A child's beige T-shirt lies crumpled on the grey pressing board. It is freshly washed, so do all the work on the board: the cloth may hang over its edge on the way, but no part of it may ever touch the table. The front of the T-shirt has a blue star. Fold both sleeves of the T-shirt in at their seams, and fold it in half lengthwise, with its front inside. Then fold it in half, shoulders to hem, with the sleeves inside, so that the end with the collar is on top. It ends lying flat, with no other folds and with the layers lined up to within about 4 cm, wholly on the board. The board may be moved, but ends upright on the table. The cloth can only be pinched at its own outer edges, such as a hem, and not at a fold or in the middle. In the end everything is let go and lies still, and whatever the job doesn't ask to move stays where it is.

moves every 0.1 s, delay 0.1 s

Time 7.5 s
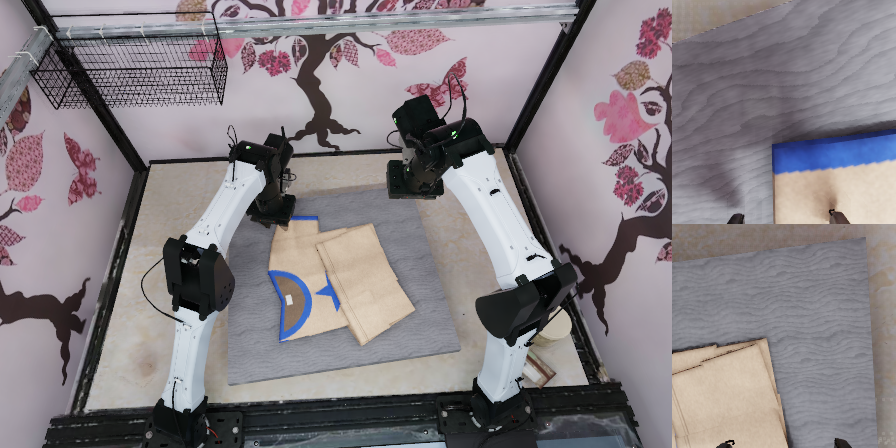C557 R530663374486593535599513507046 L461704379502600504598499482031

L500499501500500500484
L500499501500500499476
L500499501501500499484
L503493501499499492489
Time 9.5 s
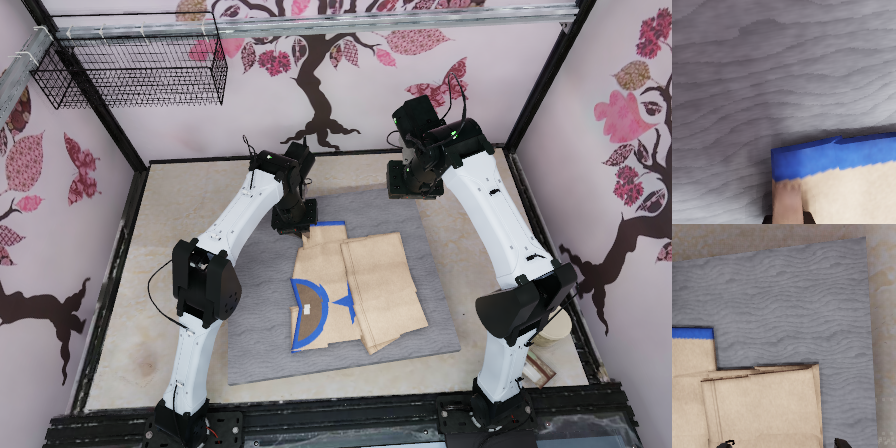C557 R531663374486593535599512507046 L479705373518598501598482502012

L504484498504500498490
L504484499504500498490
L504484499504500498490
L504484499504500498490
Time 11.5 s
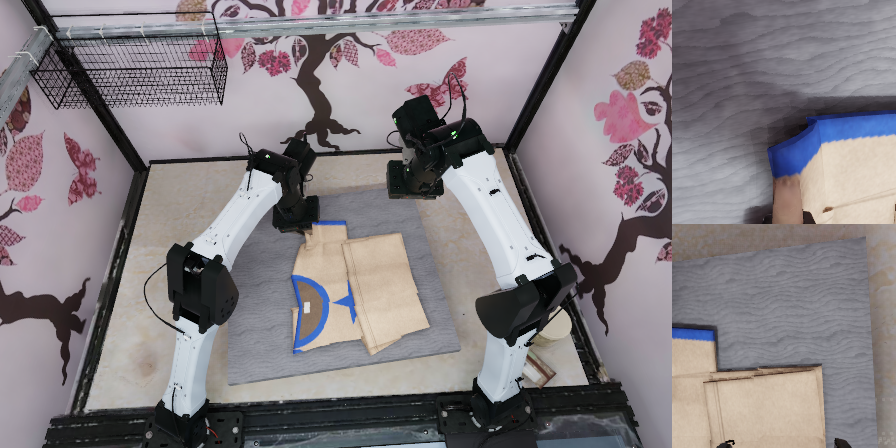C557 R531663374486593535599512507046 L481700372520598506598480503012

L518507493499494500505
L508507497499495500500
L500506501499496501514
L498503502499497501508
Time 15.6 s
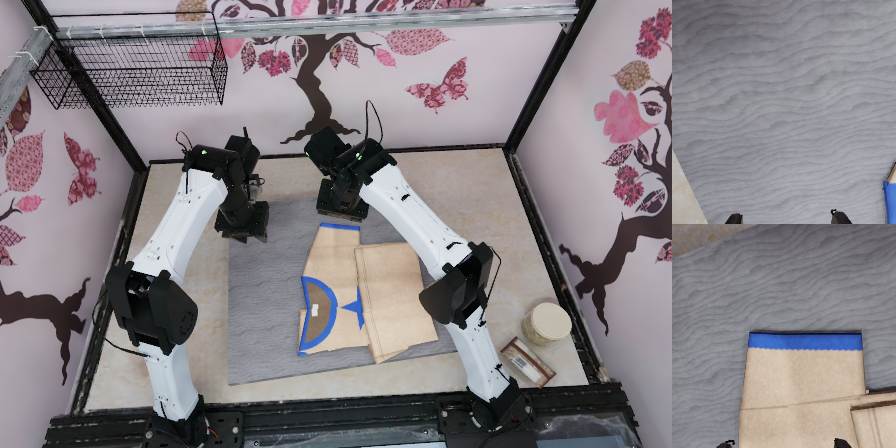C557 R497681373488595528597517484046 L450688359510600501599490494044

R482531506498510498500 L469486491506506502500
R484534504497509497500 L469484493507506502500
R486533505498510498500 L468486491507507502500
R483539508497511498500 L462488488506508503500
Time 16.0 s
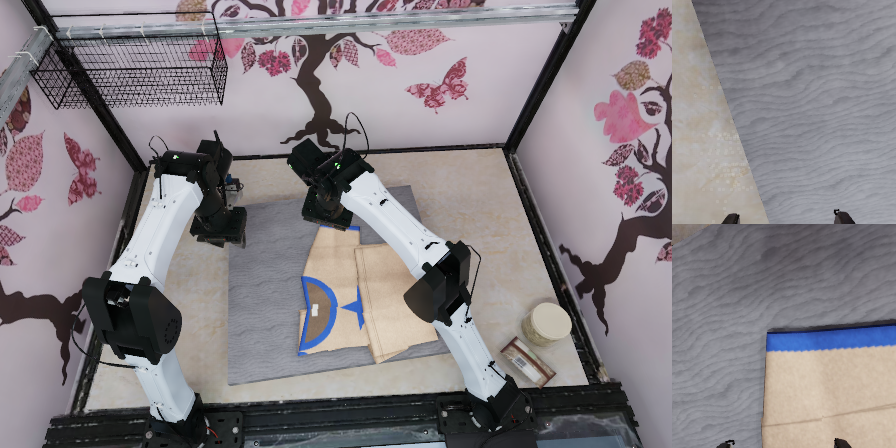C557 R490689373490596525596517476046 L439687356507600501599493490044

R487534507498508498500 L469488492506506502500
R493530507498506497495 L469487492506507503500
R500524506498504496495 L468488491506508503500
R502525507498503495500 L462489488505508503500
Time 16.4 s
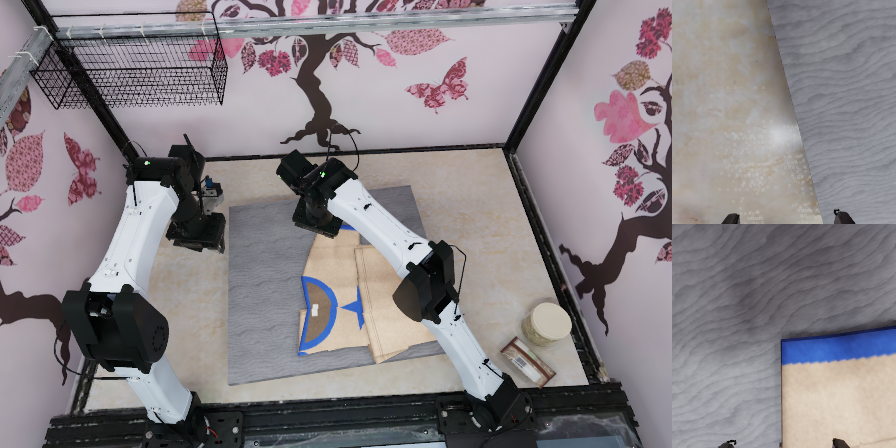C557 R486697373491597524594516470042 L428686353505600502599495485044

R502524506498502495500 L470488491506506503500
R504519505498502495500 L470488491506507503500
R504511505500502496500 L469490490506508504500
R504508504500502497500 L465490489505509504500
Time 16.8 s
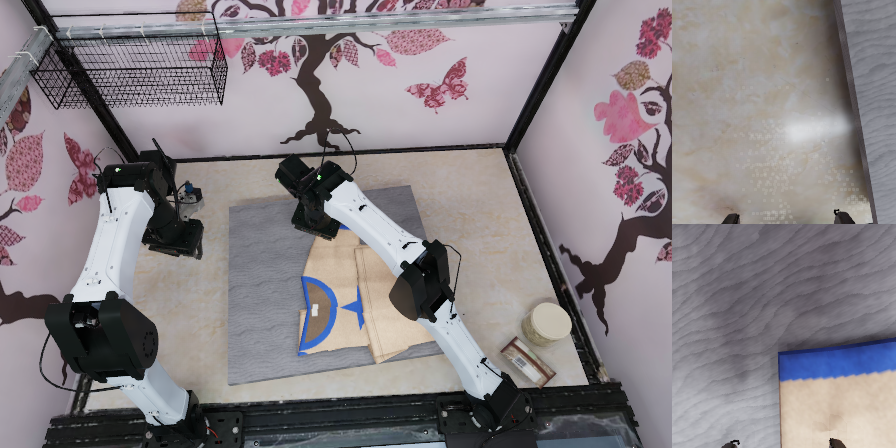C557 R485700374492597522594515470041 L417686349503600502598498481044

R506509503500501496500 L470490491505507503500
R506509503499501496500 L475490493506507503500
R505509502499501496500 L481491493505507503500
R504508501499501497500 L482491494505506502500
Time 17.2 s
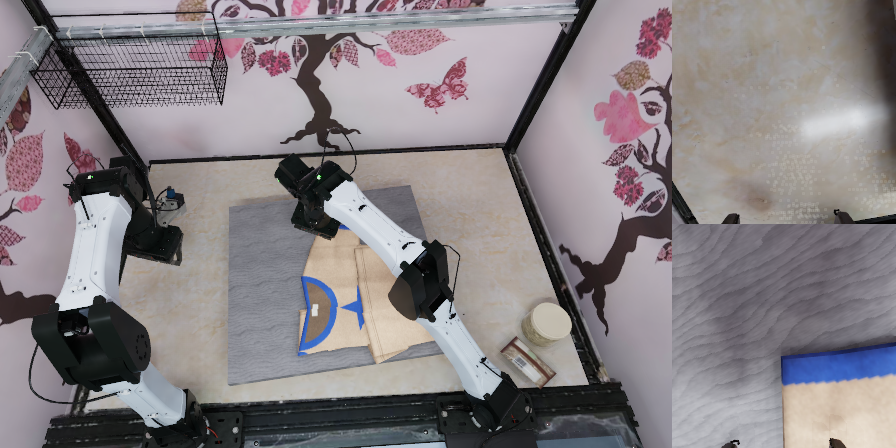C557 R485701375493597523594513469041 L407686346501600503597500477044

R504505499 L483490495506505502500
R503501499 L487490496506504502500
R502500499 L491490496505504502500
R501498499 L493490497505503502500
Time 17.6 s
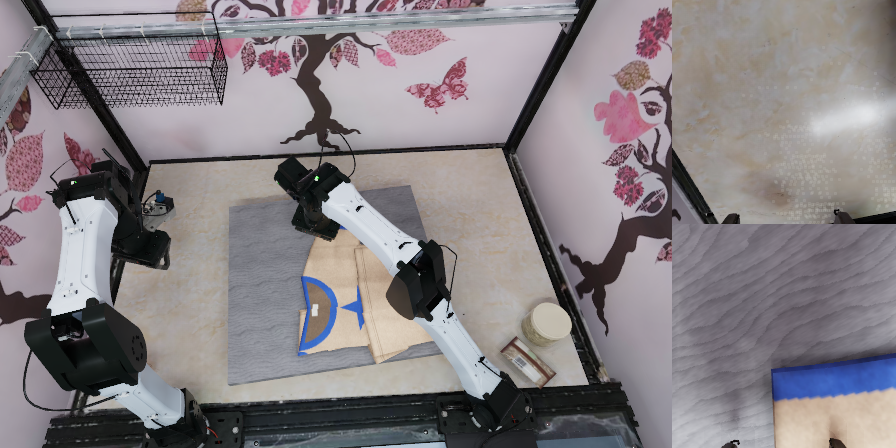C557 R486703375496598522594511469041 L401685345500600503596501474044

R500497500 L493491498505502502500
R500497499 L492491497505502502500
R500497500 L492491497505502502500
R499497500 L495491498505502501500
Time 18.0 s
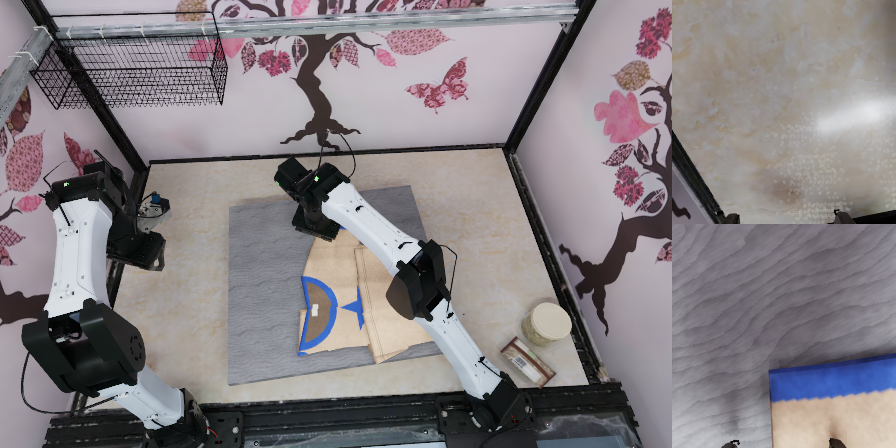C557 R486704375496598522594511469041 L399686344499600503596502472044

R500497500 L498491498505501501500
R500497500 L500491499505501501500
R500497500 L501491499505500501500
R499497500 L501490499505500501500
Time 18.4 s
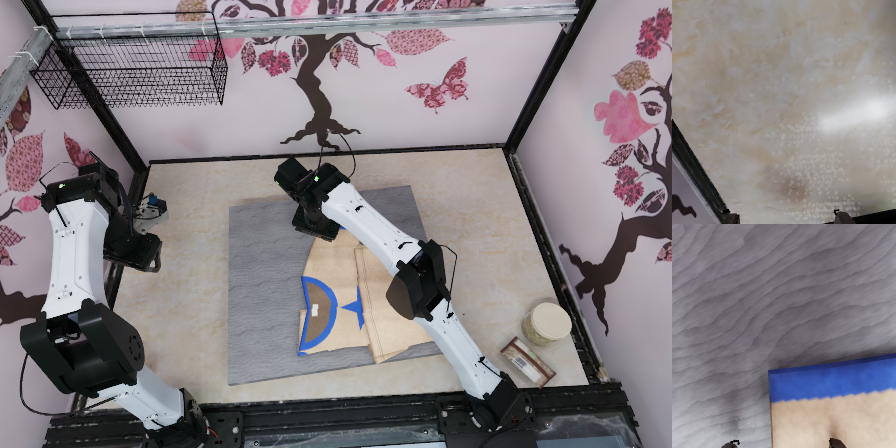C557 R486704374496598521594511469041 L398686344499600503596502471044

R499497500 L502490499505500501500
R499497500 L501491500505500501500
R500497500 L501495500
R499497500
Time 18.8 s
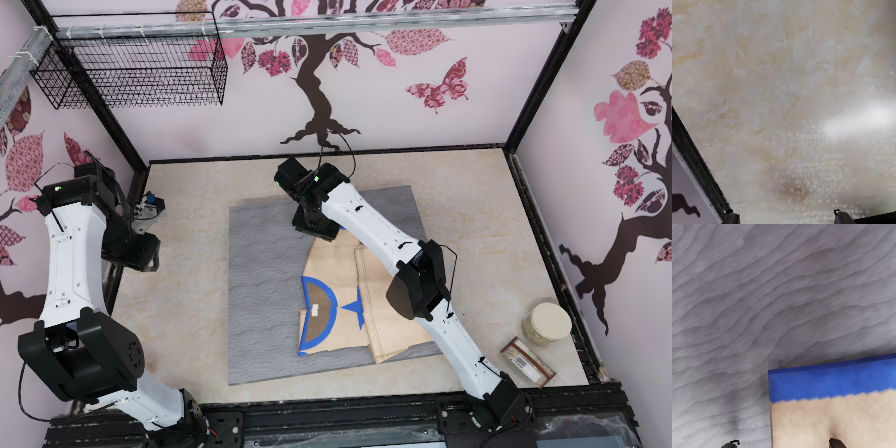C557 R486704374496598521594511469041 L398683343497600508596505471044

R500497500 L500502501
R499497500 L500502501
R500497500
R499497500
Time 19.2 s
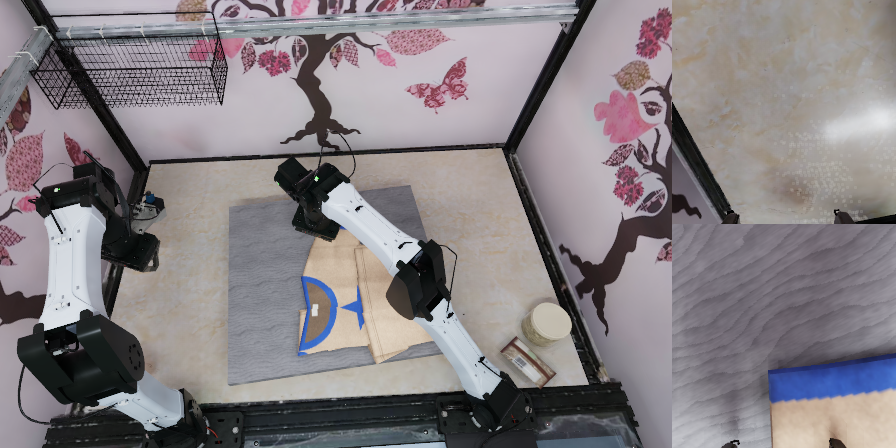C557 R486704374496598521594511469041 L398683343497600508596505471044

R500497500
R499496500502499499486
R498496501504499497486
R499496501503499497478
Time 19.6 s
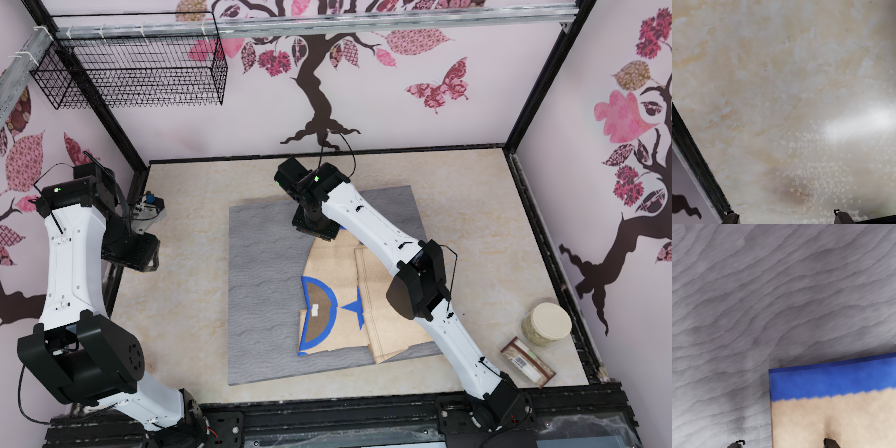C557 R486703375496597522594511469029 L398683343497600508596505471044

R499497501503499498486
R500503500501500498477
R501509500499500497484
R502497498502495503493
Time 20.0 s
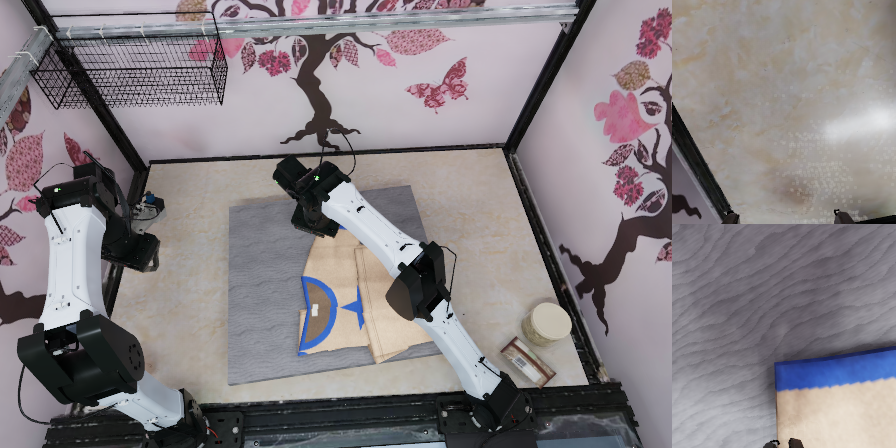C557 R486701375497597524594511469000 L398683343497600508596505471044

R504487494504490509500
R507473490503483508500
R498450496506478509500
R495450503510479502500
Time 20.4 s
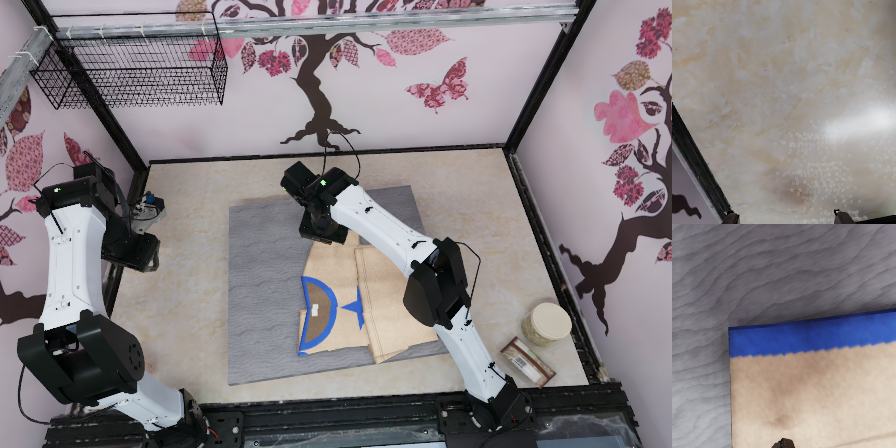C557 R489695370491597525597514480000 L398683343497600508596505471044

R501465497509481492500
R505485493505487489500
R505495494502492491500
R503502497500495494500
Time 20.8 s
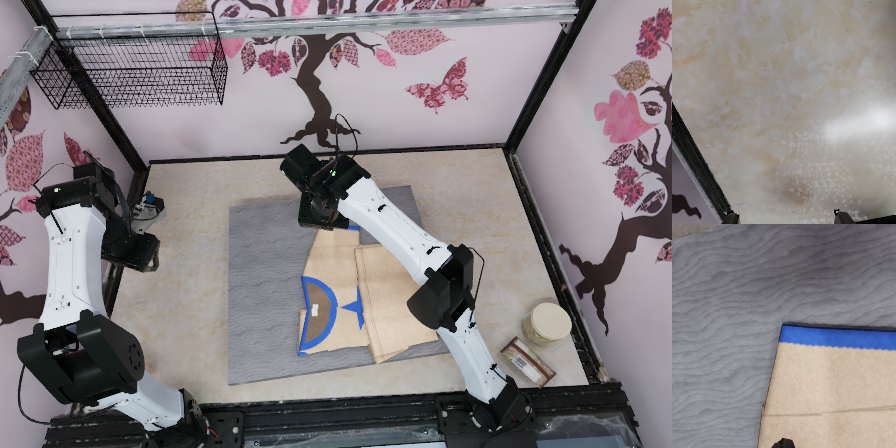C557 R489685370491594532599511495000 L398683343497600508596505471044

R503504500500497497500
R502505502500498498500
R501506502
R500504502
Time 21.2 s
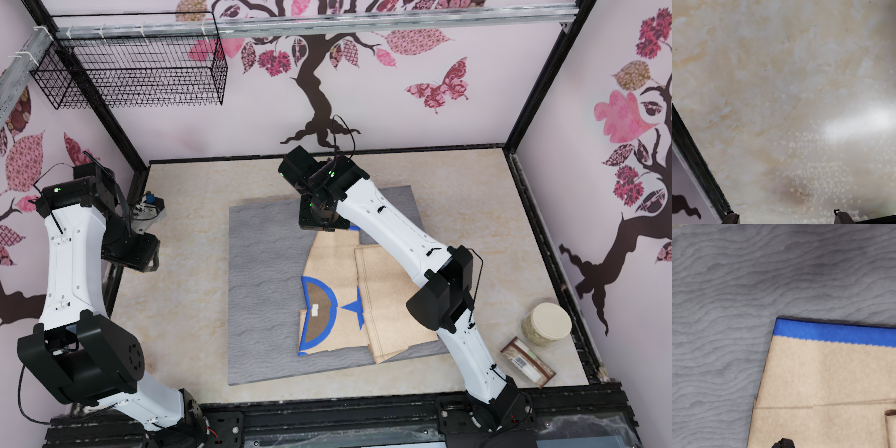C557 R490685369493595531600509496000 L398683343497600508596505471044

R499504502
R499503502
R499502502
R499502501
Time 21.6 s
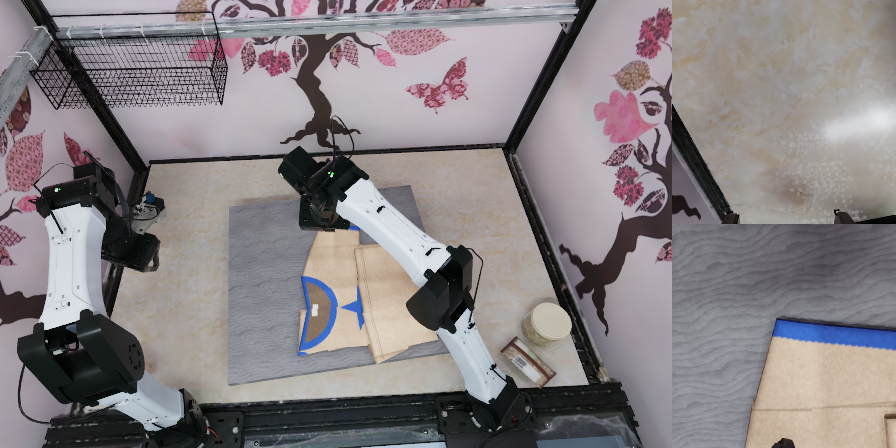C557 R490686369493595531600508497000 L398683344497600508596505471044

hold
hold
hold
hold
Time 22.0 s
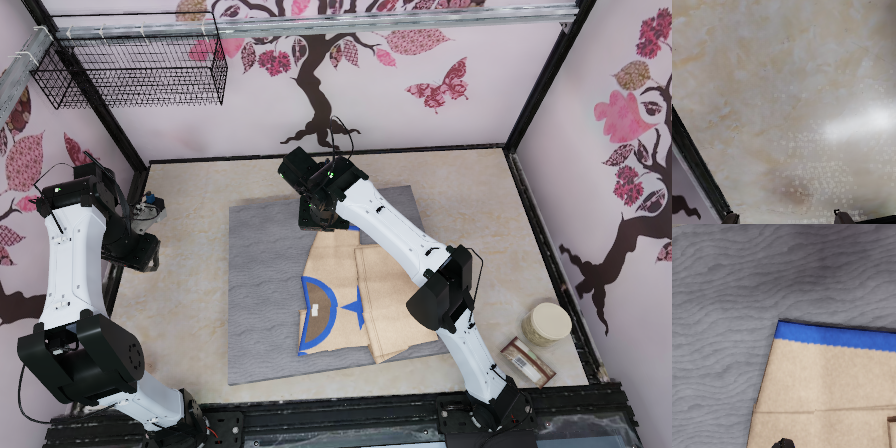C557 R490686370493595532600509497000 L398683344497600508596505471044

R497510503498507501518
R494519507496513503518
R491527510494518504533
R491533511493520504521
R495528506493517503512
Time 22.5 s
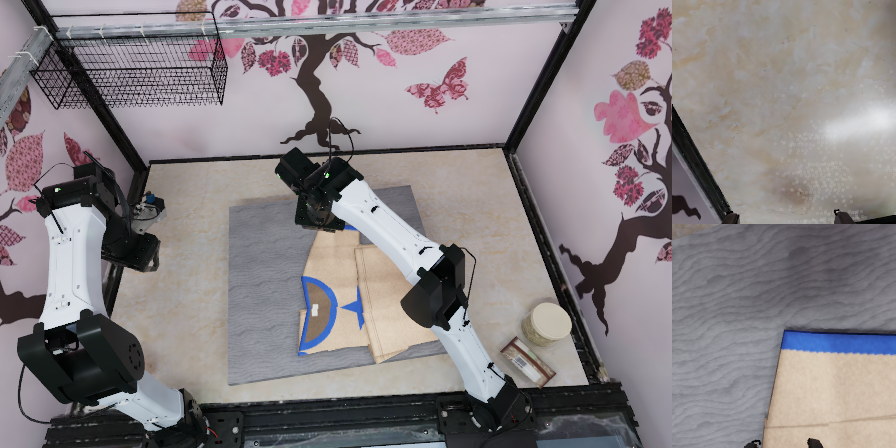C557 R487691373494595531598511486034 L398683344497600508596505471044

R498523503493514503509
R498517502494511503508
R498516503495510504506
R500516502495508502500
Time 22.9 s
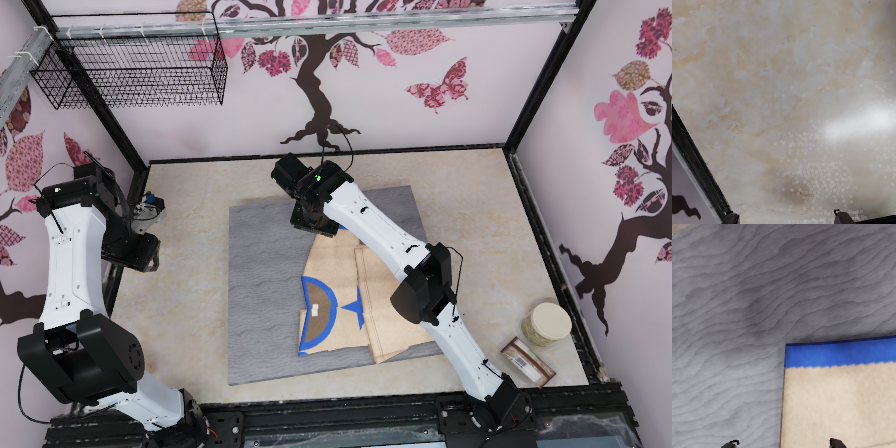C557 R485696374495596529596513475042 L398683344497600508596505471044

R501517501494506501500
R500518502494504501500
R500519501494502501500
R502518500494502500500
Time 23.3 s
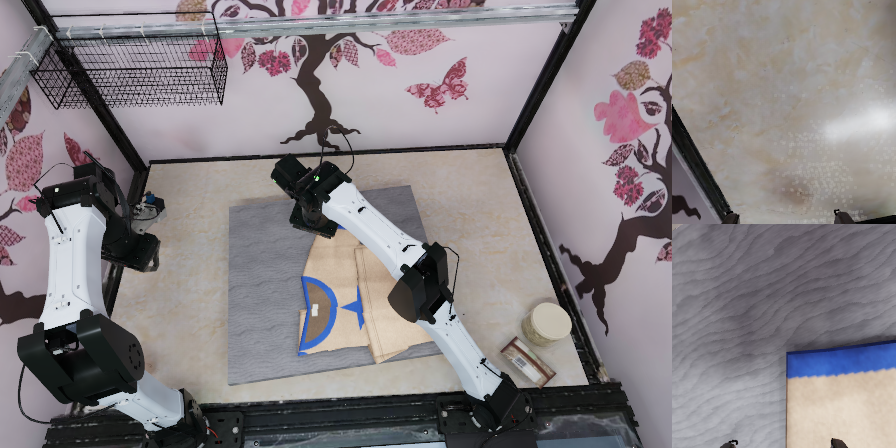C557 R485699374495596527595513472043 L398683344497600508596505471044

R501517500495502500500
R501515500495502500500
R501515500495502500500
R501515500495502500500
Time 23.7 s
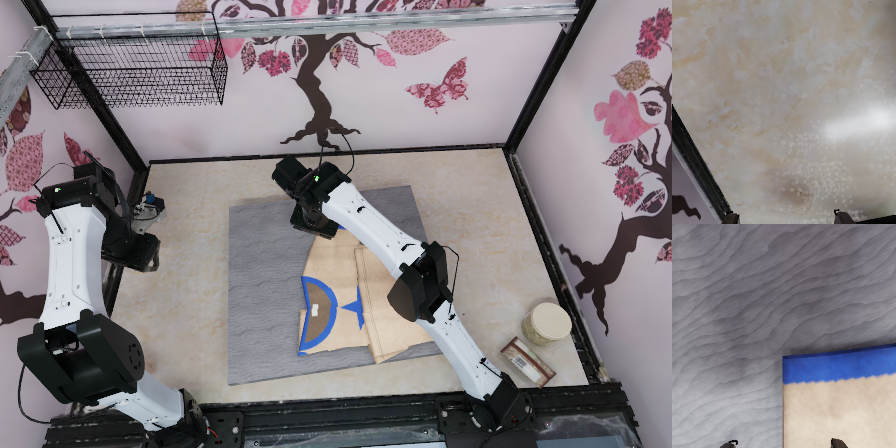C557 R485700374495597525595512472043 L398683344497600508596505471044

R501512500496502501500
R501509500497502501500
R501508500497501501500
R501505500
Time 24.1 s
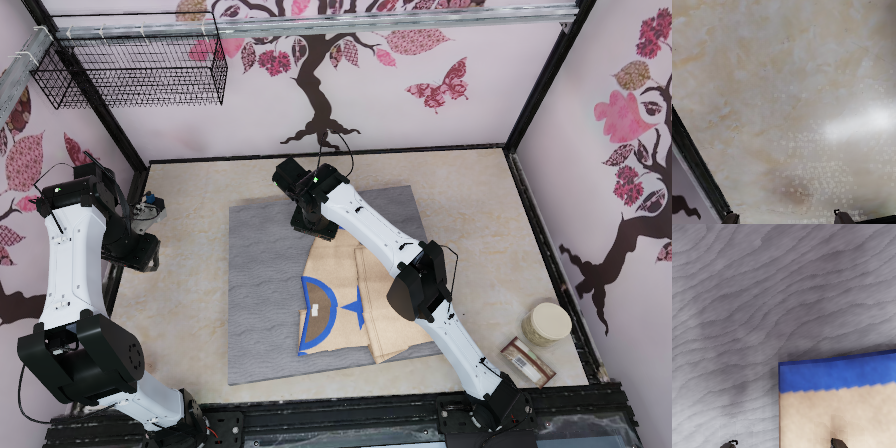C557 R486702374496597524595511471043 L398683344497600508596505471044

R500504500
R500504500
R499504499
R500503499
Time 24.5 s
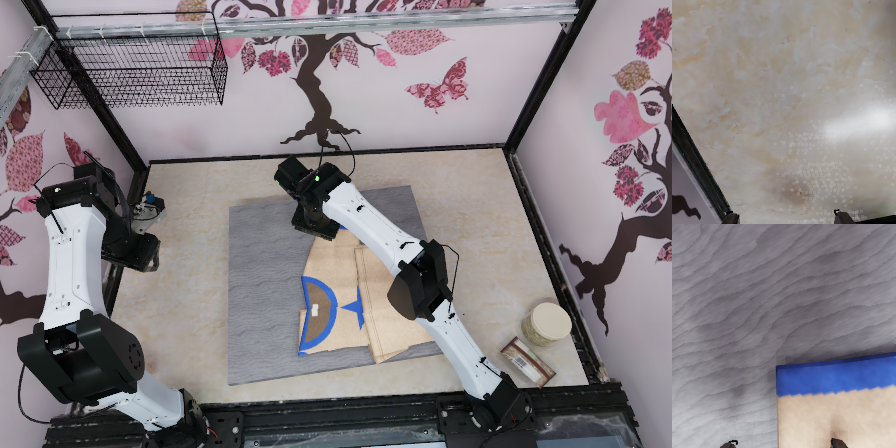C557 R486702375495597523595512470043 L398683344497600508596505471044

R500503499
R500503499
hold
hold
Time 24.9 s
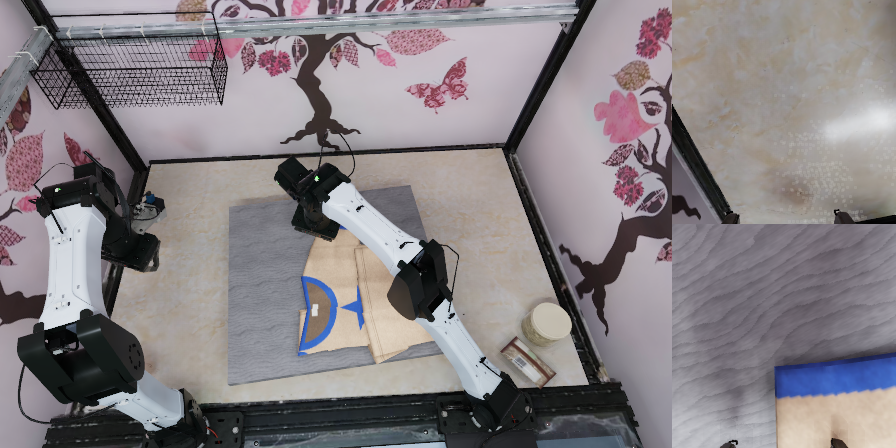C557 R486703375495597522595512470043 L398683344497600508596505471044

hold
R500501500499500500485
R500501500498500500485
R500500500498500500477
R499498500499500501485
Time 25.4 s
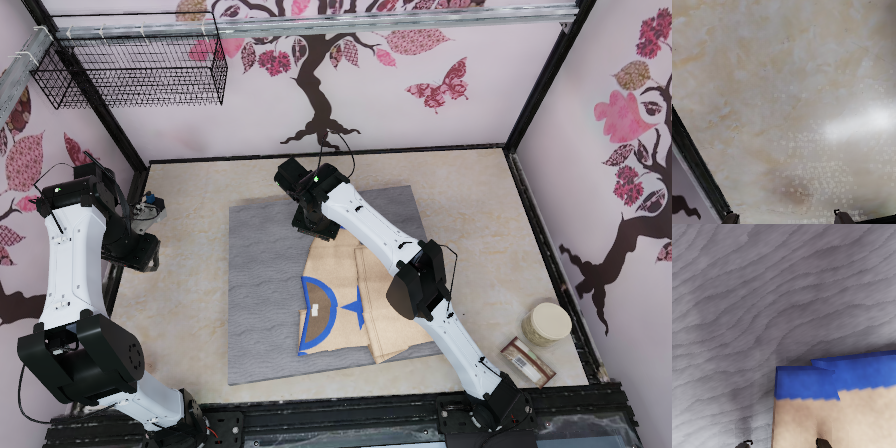C557 R486704375496598521595511470025 L398683344497600508596505471044

R501498499499500501476
R502499499499500500483
R504490497501496505489
R506481494503492510489
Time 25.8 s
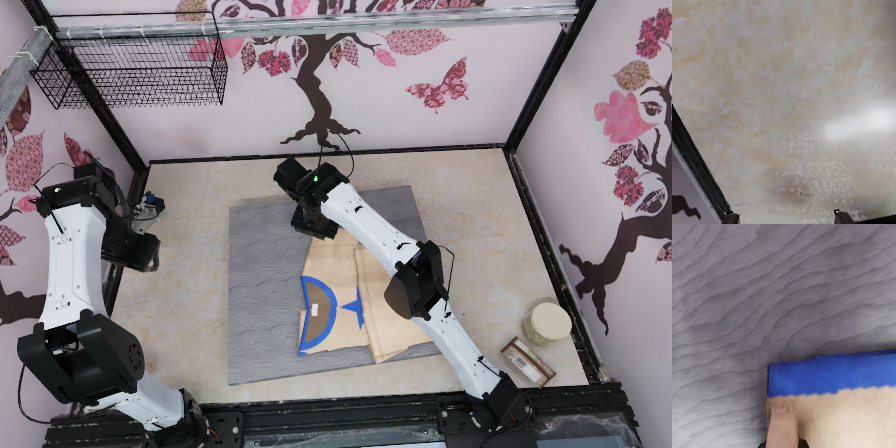C557 R485704375494598521595512470012 L398683344497600508596505471044

R508468490504486510489
R507455490505481508490
R500448494510479504490
R501447492513479499490
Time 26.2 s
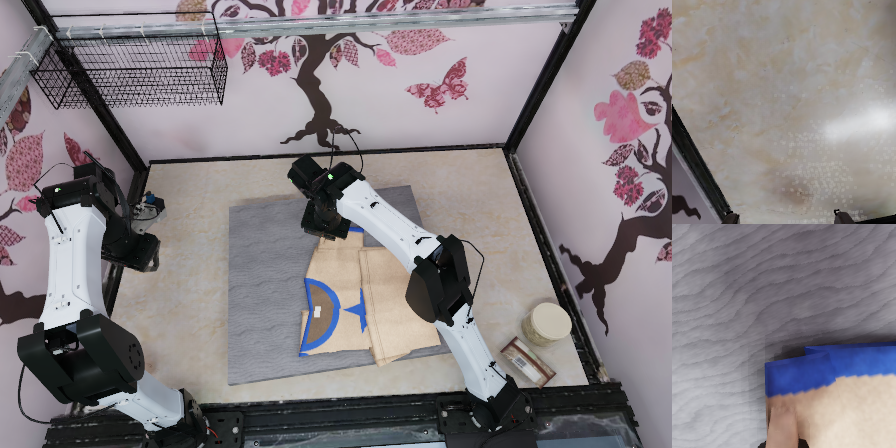C557 R489698371487597519597517482012 L398683344497600508596505471044

R501456492512484498490
R502465495510490499490
R500472497508493500490
R500478498506496500490
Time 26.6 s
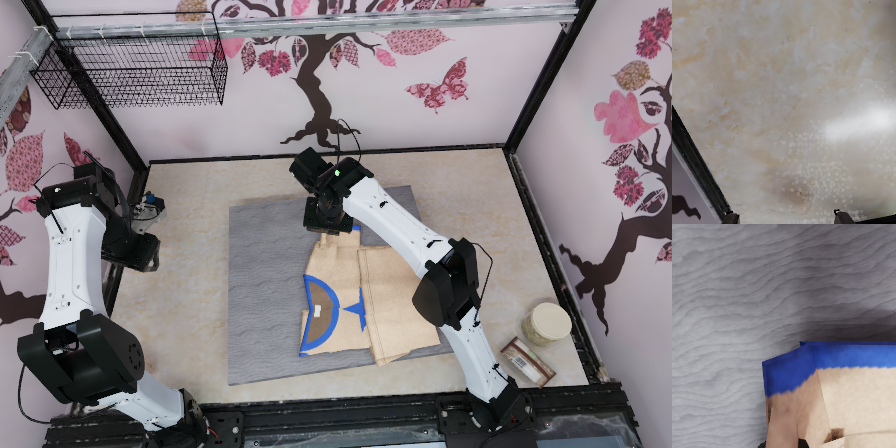C557 R490693370486596522598516493012 L398683344497600508596505471044

R500480498506497500490
R499479499506497500490
R499480499505498501490
R499482500504499502490
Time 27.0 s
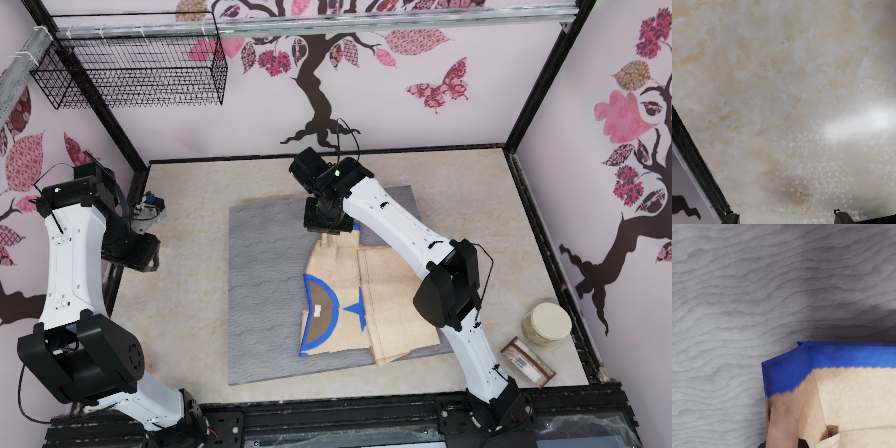C557 R490690370486596524599515496012 L398683344497600508596505471044

R500489500503499501490
R500496501
R499502501
R498504501
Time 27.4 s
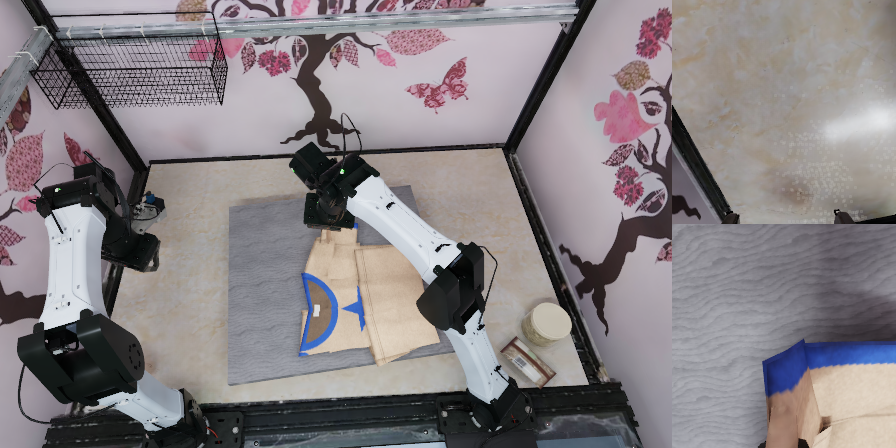C557 R490686370485595527599517497012 L398683344497600508596505471044

R498504500
R499504500
R499505500
R499505501
R499505501
R499504501
R499504501
R500502497499493498490
R500499493500485496490
R500496490500478493490
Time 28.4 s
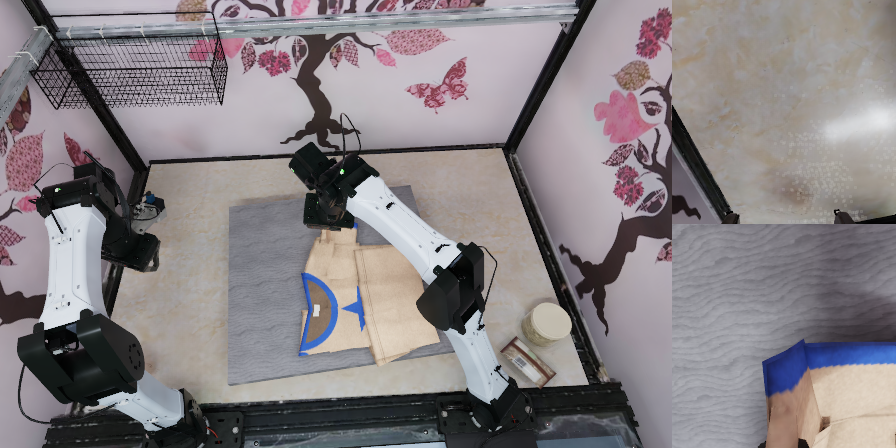C557 R490686370484595527599516502012 L398683344497600508596505471044

R501494487500474492490
R501491485502472491490
R502493485502471490490
R503492484504472489490
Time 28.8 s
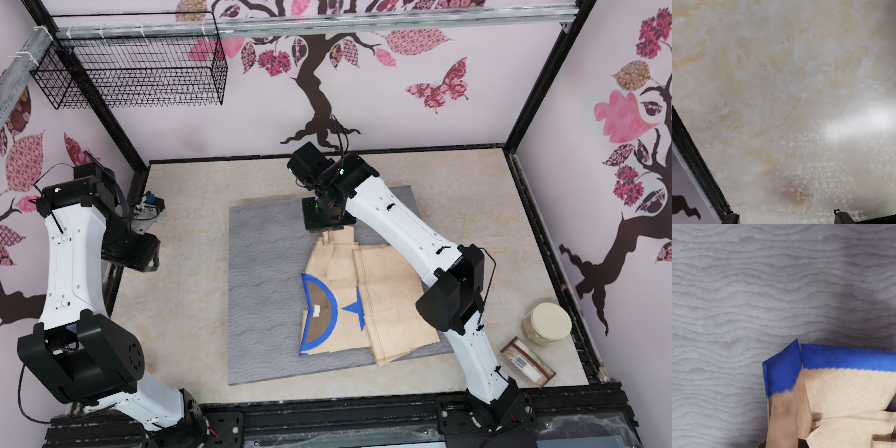C557 R490685367485595526596508527012 L398683344497600508596505471044

R505488485506473488490
R506484486508474488490
R508481485510474487490
R509479486511475486490
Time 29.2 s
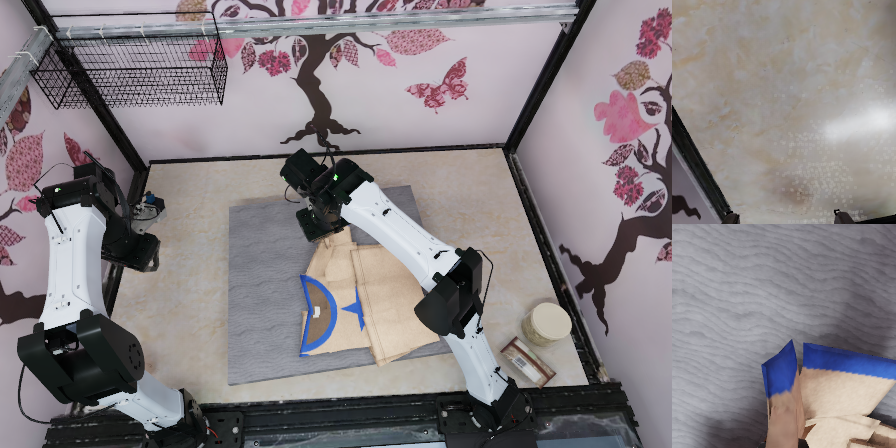C557 R489683363489595528586495551012 L398683344497600508596505471044

R509479487512476485490
R508479489513477485490
R510481489512478484490
R509480491513479484490
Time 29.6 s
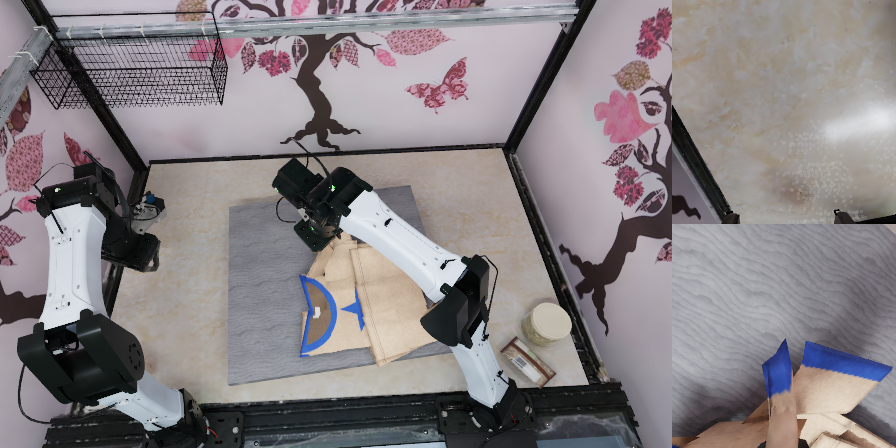C557 R490679359494593536569478568012 L398683344497600508596505471044

R508477492513479484490
R509475491514479484490
R509473490514479484490
R510470489514479485490
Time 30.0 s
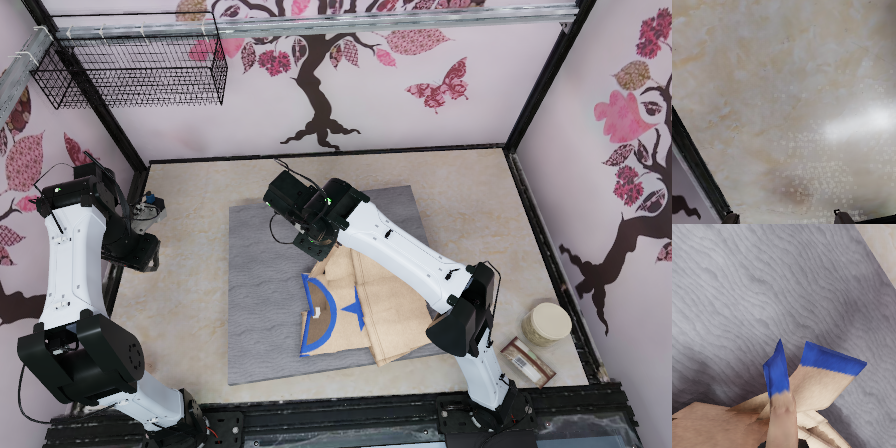C557 R490675355499589546548460578012 L398683344497600508596505471044

R509466489514479486490
R509463489515479488490
R509461488515478490490
R509457487516477493490
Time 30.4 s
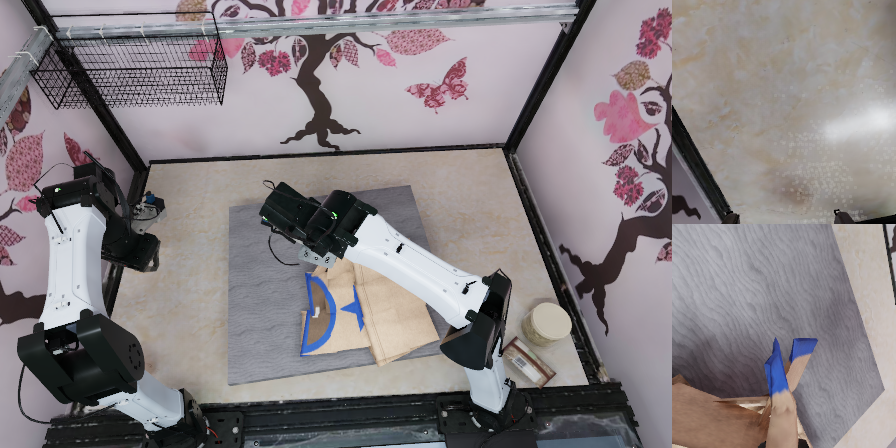C557 R492666350498582557524445580012 L398683344497600508596505471044

R508452488516476495490
R508441490517478497490
R507433492517480499490
R510426499519486499490
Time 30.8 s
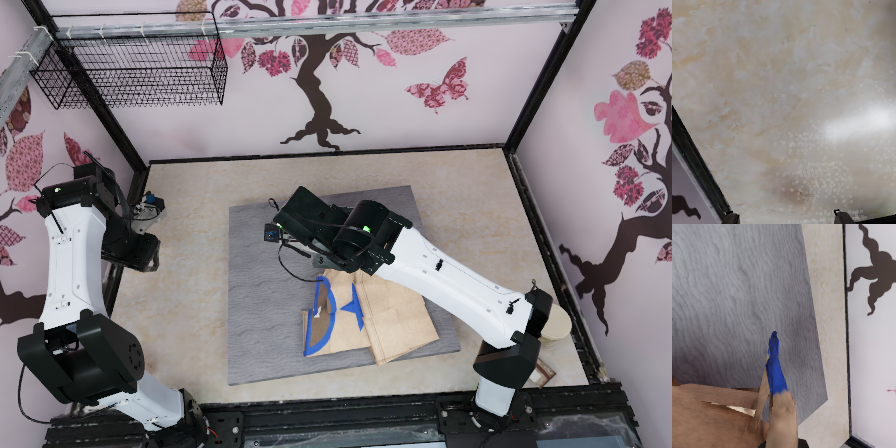C557 R494652346487574566503434575012 L398683344497600508596505471044

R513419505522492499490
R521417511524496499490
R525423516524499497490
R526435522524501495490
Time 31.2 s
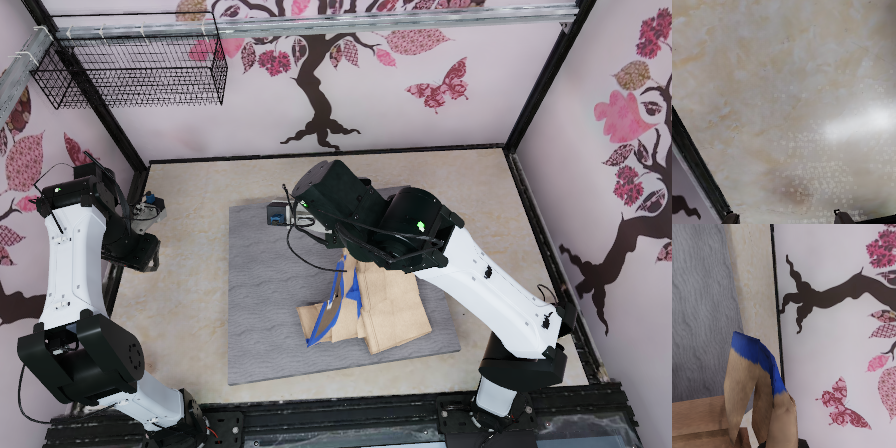C557 R498625347477555580502418557012 L398683344497600508596505471044

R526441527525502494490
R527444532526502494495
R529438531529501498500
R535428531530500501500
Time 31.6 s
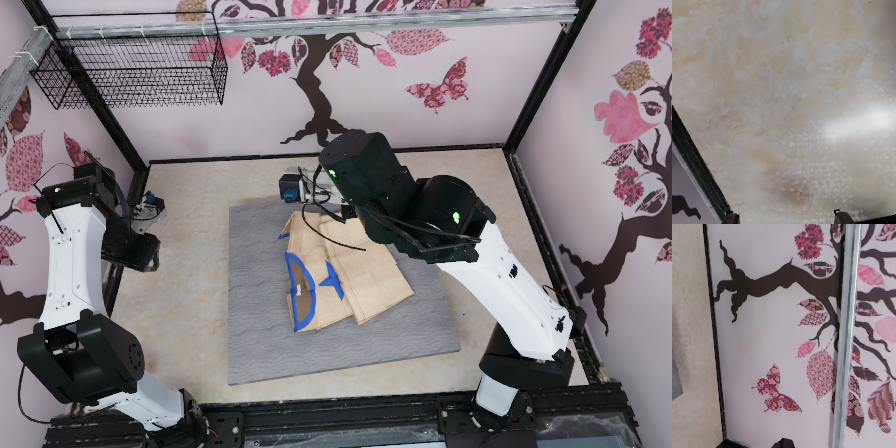C557 R504612357481539590494408538000 L398683344497600508596505471044

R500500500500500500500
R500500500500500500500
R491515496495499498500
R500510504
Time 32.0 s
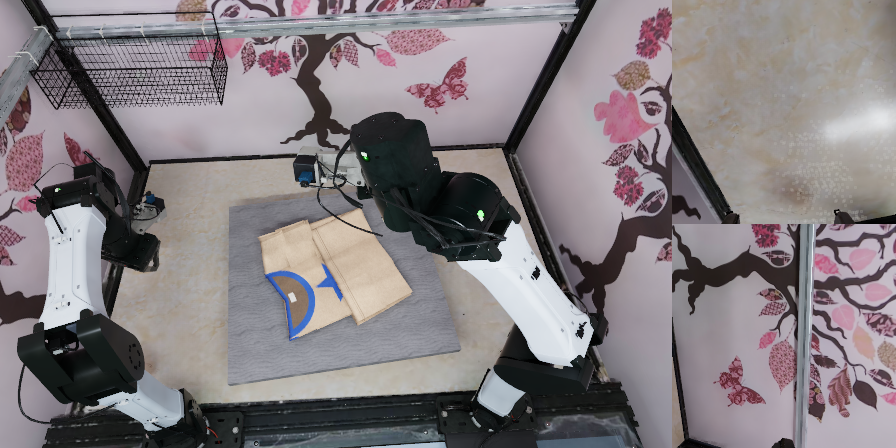C557 R507608358481533593493406532000 L398683344497600508596505471044

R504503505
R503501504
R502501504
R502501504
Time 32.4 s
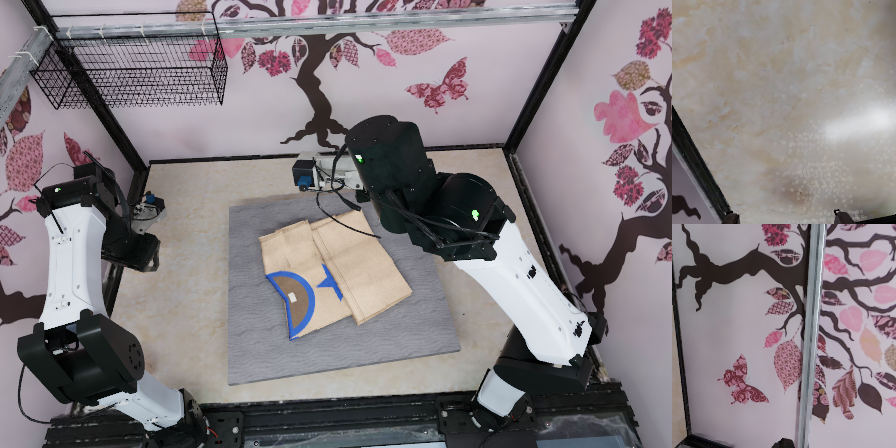C557 R507608358482533592493406533000 L398683344497600508596505471044

R501501503
R500501503
R499501501
R498501501
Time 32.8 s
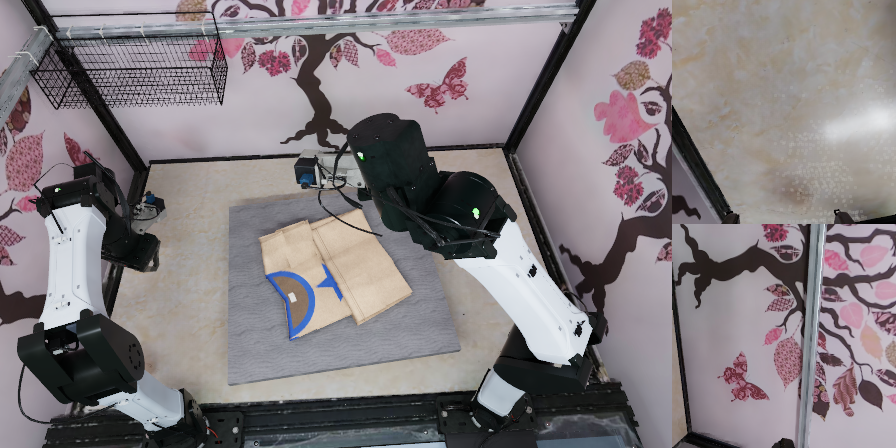C557 R508608359483533593493406533000 L398683344497600508596505471044

R498501501
R498500500
hold
hold
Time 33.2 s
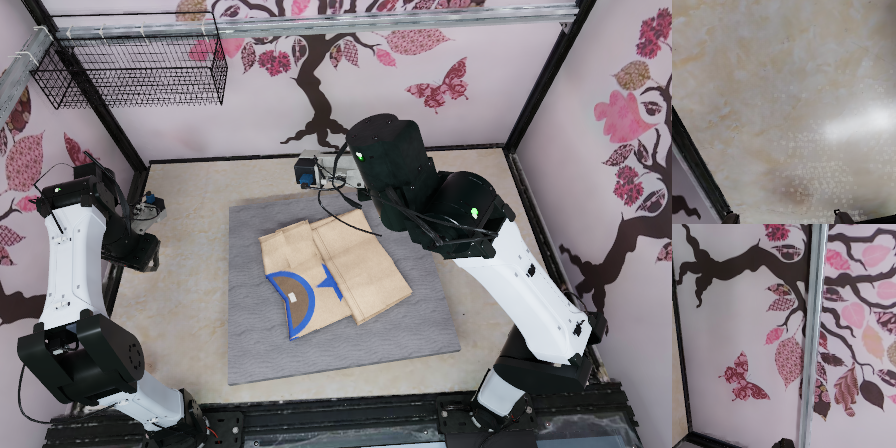C557 R508609359483534593493406533000 L398683344497600508596505471044

R499498500
hold
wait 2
R503508501496503505514 L507494501501497499500
R506518502490506510509 L514489502502495498500
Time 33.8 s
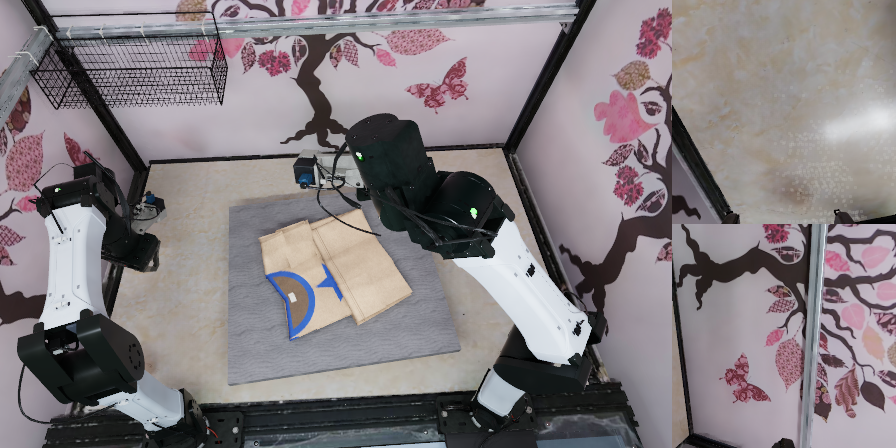C557 R507609359482534592495406533002 L398683343497600508596505471044

R508527503485509513515 L519485503503492498500
R510534503482510514508 L523480505505491498500
R510536501481511515514 L525479506506490497500
R512537498480511515510 L524479505506489497500
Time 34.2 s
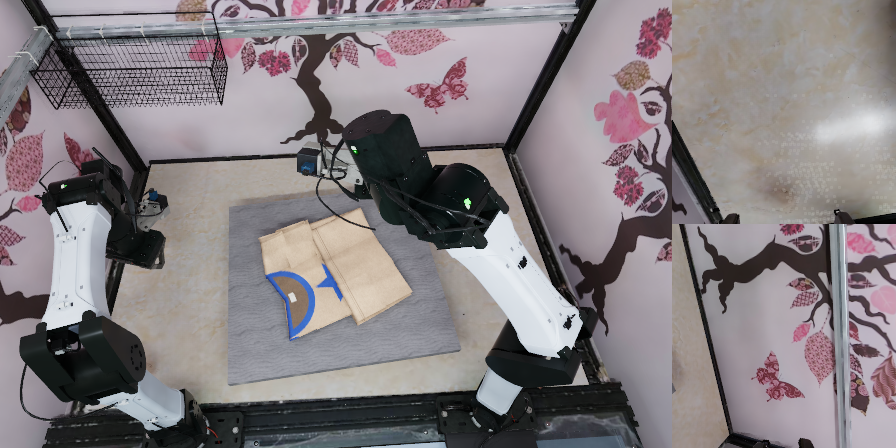C557 R509616362486544589511412546019 L403681344498600508597504478044

R511535497480512516514 L524479504507489496500
R511534497480512516510 L524480503507489496500
R511534497480512516514 L525480503507489496500
R511535497480512515510 L525479503508489497500
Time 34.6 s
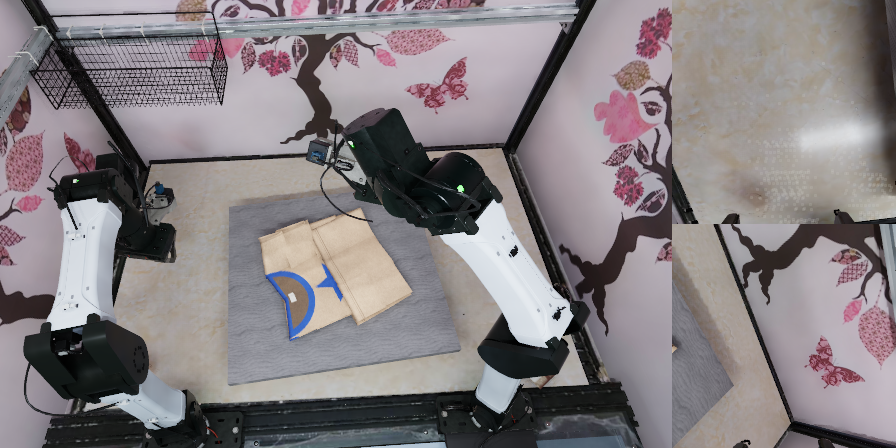C557 R512625363488558581531425558036 L409679346500600510599501487044

R510534496480512515509 L525478503508489497500
R509535496479512515500 L525478503508489497500
R507536496479512515500 L525479503508489497500
R507537496478512515500 L525480503508489496500
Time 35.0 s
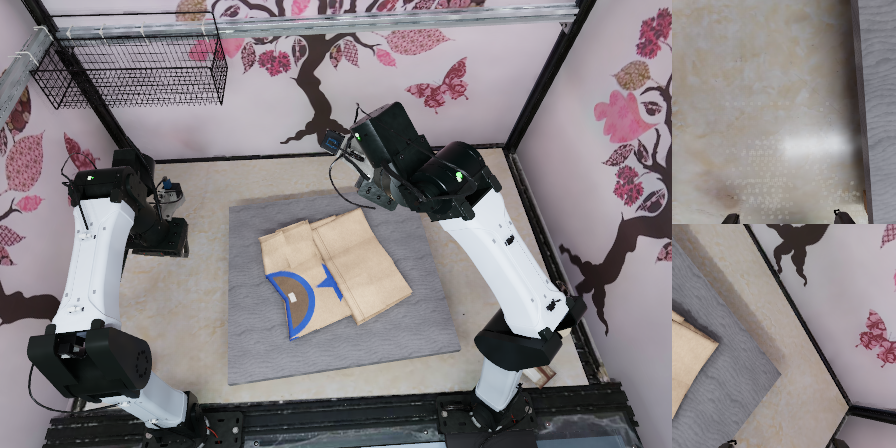C557 R516633364488569571550442564044 L417676347501599513600499496044

R507537495478512514500 L525481503508489496500
R507538495478512514500 L525480503509489496500
R507538494478512513500 L525480504509489496500
R506538494478512513500 L525480505510490496500
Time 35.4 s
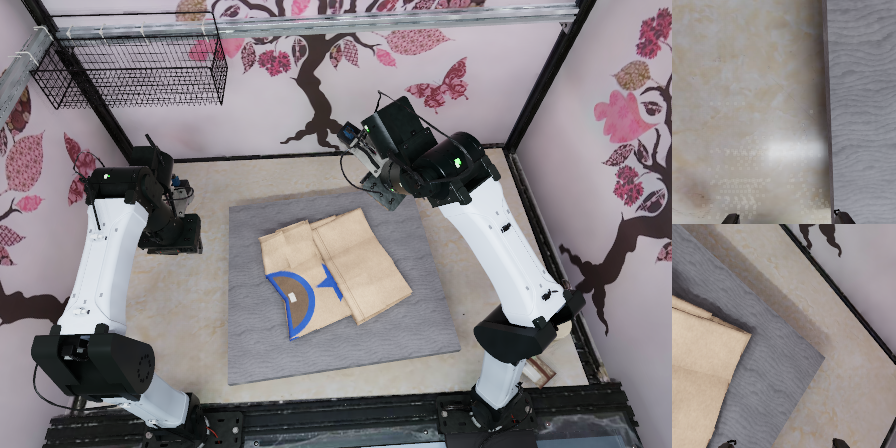C557 R519642366486579559566463565044 L424675347503599514600497504044

R503526493484509510500 L517481506509492497500
R502524493484508509500 L516482506509492497500
R502523493485507508500 L515483507509492497500
R504524494485507507500 L516484507509493497500
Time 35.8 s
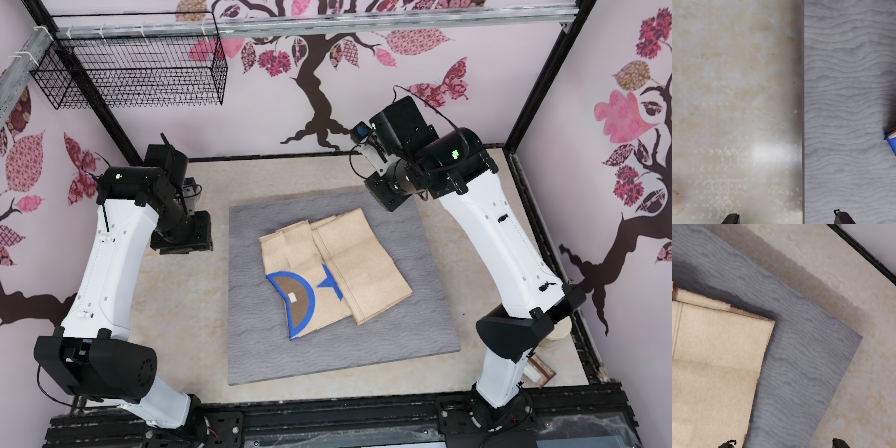C557 R520648366482584551576480562044 L429674347503599516599495511044

R504521493487505504500 L512484506509495498500
R502518493489504504500 L510484506509495498500
R502517493490503504500 L509484506508496499500
R504517493489504504500 L510484506508496499500
